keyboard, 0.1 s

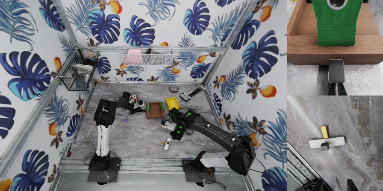R 207 780 289, -9 100 -3, 57 8 82, 34. L -17 884 546, 81 59 1, 2 -1 -100, 3. Camera 907, 0 78 63, 100 0 0

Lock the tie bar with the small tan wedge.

R> a3 f5 s4 q1 L> x1
